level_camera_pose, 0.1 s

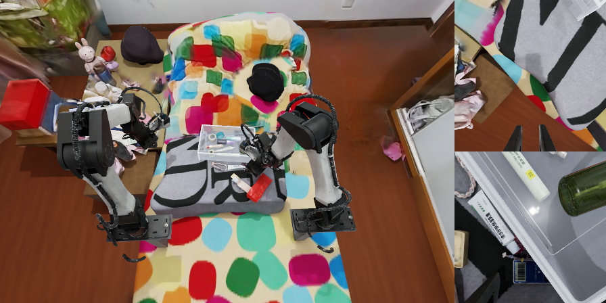R 111 963 460, -32 91 25, 64 2 76, 64. L -300 822 487, 15 98 12, 67 -1 -74, 17. Camera 996, 0 88 48, 100 0 0
R528741365468591525564502576064 L425705372515598512567499426017

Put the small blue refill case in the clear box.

R528741366468591526565501576065 L425705372515598512567499426016
